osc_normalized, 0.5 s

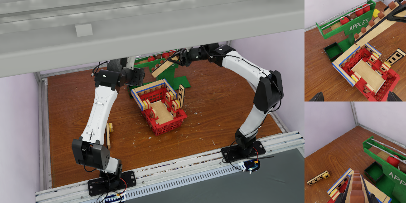R 364 -57 328, 49 78 -39, 77 -60 -22, 31. L 258 136 370, 64 -52 -57, -57 -81 9, 70. Camera -598 311 1164, 65 -19 -74, -27 -96 1

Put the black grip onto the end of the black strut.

[0.031, 0.013, 0.087, 0.167, 0.519, -0.076, 1.00, 0.036, -0.059, 0.079, 0.360, -0.324, -0.275, -0.58]
